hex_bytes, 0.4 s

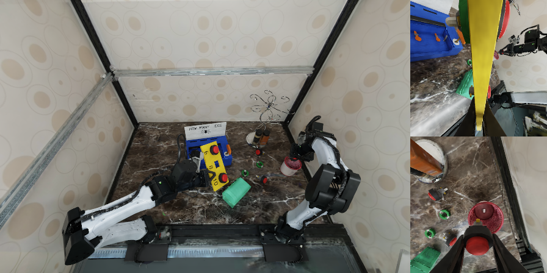R 471 725 473, 5 96 27, 95 4 -32, 44. L 26 640 327, 73 50 47, 66 -68 -30, 8. Camera 883, -1 76 65, 100 1 0

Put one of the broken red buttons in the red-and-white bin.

82B8488267C17F784DAA0800800800800800800FFF
